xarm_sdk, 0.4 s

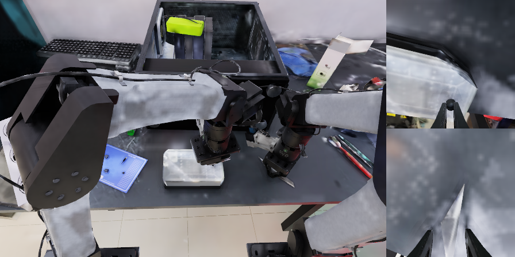R 227 -241 14, -1 0 -100, 71 -70 -1, 40. L 222 -54 78, 8 -1 -100, 24 -97 3, 10. Camera -67 10 564, 63 -3 -77, -3 -100 1
right.set_servo_cartesian([226.7, -240.8, 14.4, -179.3, 0.4, 45.5])
right.set_gripper_position(373)
left.set_servo_cartesian([221.8, -53.9, 78.1, 178.1, -4.0, 14.3])
left.set_gripper_position(93)

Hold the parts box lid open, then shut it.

right.set_servo_cartesian([240.5, -235.5, 63.9, -182.1, -2.1, 47.0])
right.set_gripper_position(383)
left.set_servo_cartesian([224.3, -54.1, 112.7, 176.5, -4.5, 14.3])
left.set_gripper_position(51)
